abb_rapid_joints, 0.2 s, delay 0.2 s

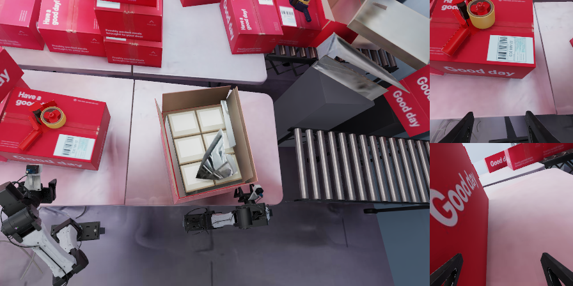R joints -88 106 45 -49 -78 -93, 176 -530 90, 97 12 -20, 5 -95 -31, 94. L joints 33 54 85 -85 25 30, 189 351 330, 67 -5 -74, -8 -100 -1, 61. Camera -9 -23 1415, 29 -25 -92, -8 -97 24
T_ROB_R: MoveAbsJ [-87.6,106.0,45.4,-49.5,-77.7,-92.6], vmax, fine, tool0;
T_ROB_R: g_MoveTo 93.9;
T_ROB_L: MoveAbsJ [33.4,54.5,85.2,-85.2,24.6,30.4], vmax, fine, tool0;
T_ROB_L: g_MoveTo 61.5;

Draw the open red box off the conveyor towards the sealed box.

T_ROB_R: MoveAbsJ [-88.9,98.6,38.8,-51.4,-84.1,-63.6], vmax, fine, tool0;
T_ROB_R: g_MoveTo 94.5;
